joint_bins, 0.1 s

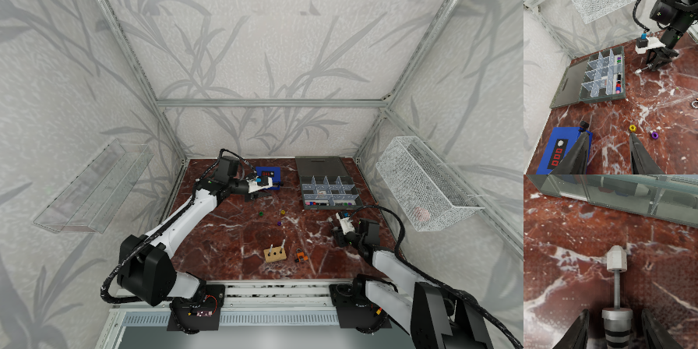R joints -10 64 11 0 -17 -19, 250 -295 15, 64 20 -75, 28 -96 -2, 45. L joints -23 87 71 -24 49 55, 325 33 254, 18 -89 -42, -94 -3 -35, 36. Camera -45 55 798, 63 1 -77, 0 -100 -1

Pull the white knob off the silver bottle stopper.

128 128 127 129 127 128 108 121 133 143 111 115 107 102
